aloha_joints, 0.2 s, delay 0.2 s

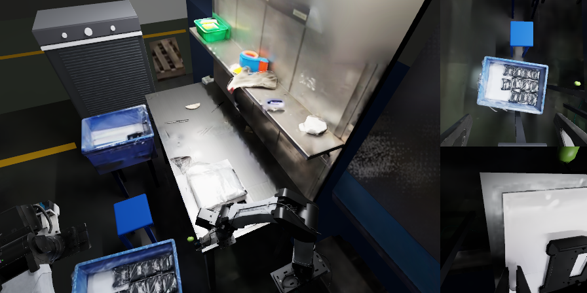R joints 47 102 58 -40 8 -44, 233 -91 14, 17 -2 -99, 99 1 17, 8. L joints 13 76 98 -83 6 10, 276 354 316, 49 1 -87, 1 -100 0, 95. Camera -121 67 975, 63 -27 -73, -40 -92 0
[0.222, 1.332, 1.715, -1.453, 0.099, 0.179, 1.00, 0.824, 1.784, 1.017, -0.704, 0.143, -0.765, 0.09]

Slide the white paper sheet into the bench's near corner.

[0.222, 1.332, 1.715, -1.453, 0.099, 0.179, 1.00, 0.826, 1.751, 1.019, -0.740, 0.098, -0.750, 0.00]
